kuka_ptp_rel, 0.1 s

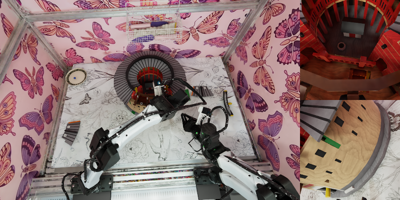R joints 22 61 8 33 -2 47, 287 -180 122, 86 38 -35, 3 -71 -70, 19. L joints -57 126 118 -60 -42 -59, 370 -44 183, 70 15 -69, 20 -98 -2, 10. Camera 25 7 869, 44 -2 -90, -6 -100 -1

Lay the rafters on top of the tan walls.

R: GRIP(20.2)
L: PTP_REL {A1 -0.16, A2 -0.14, A3 -0.66, A4 0.69, A5 -0.64, A6 0.15}
L: GRIP(0.0)
